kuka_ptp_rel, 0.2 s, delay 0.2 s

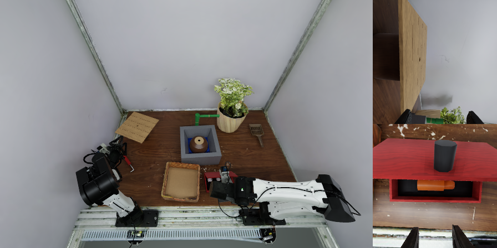R joints 78 70 46 -60 22 72, 101 -120 99, 38 0 -92, 8 -100 3, 39. L joints 38 95 22 69 47 -89, 362 426 161, 98 -18 -5, 5 1 100, 61. Camera -121 62 873, 65 0 -76, -1 -100 -1

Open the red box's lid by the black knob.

R: PTP_REL {A1 -6.07, A2 0.68, A3 1.57, A4 3.10, A5 0.16, A6 -7.13}
R: GRIP(40.2)
L: GRIP(62.3)
